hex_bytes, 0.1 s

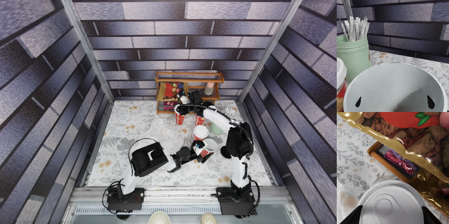R 90 713 628, -45 68 58, 79 0 61, 71. L 236 766 351, 91 4 41, 41 0 -91, 79. Camera 899, 0 77 64, 100 0 0

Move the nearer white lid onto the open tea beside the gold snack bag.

8047FC80180080080045580080080080080080031A
